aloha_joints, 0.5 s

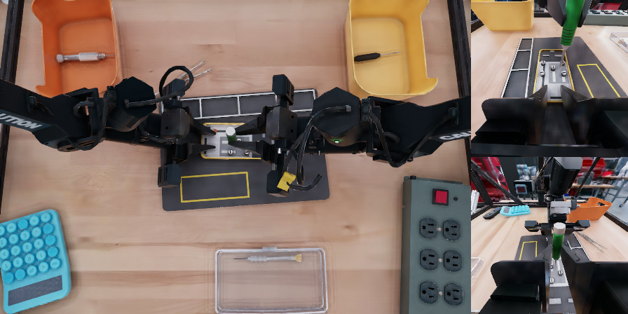R joints -6 103 38 41 -1 -1, 40 -3 91, 7 92 -40, 100 -8 1, 14. L joints 12 109 32 41 11 8, 55 48 15, -2 -82 -56, -100 2 0, 21. Camera -110 -5 699, 19 1 -98, 0 -100 -1
[0.218, 1.896, 0.561, 0.719, 0.192, 0.138, 0.26, -0.097, 1.794, 0.670, 0.712, -0.017, -0.009, 0.17]

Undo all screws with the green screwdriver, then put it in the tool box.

[0.215, 1.889, 0.568, 0.685, 0.188, 0.137, 0.26, 0.180, 1.894, 0.884, 0.433, 0.736, 0.411, 0.00]
